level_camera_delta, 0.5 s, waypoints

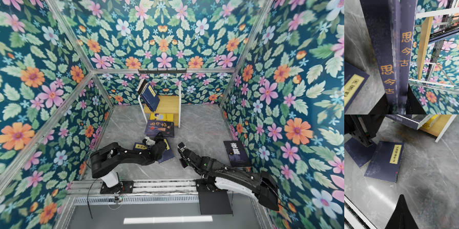R 66 794 285, -41 73 54, 82 4 58, 0. L -89 753 431, 1 22 97, 4 -97 22, 21. Camera 891, 0 77 64, 100 0 0

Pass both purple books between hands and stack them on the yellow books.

R447542471500478500500 L503518615498498499479
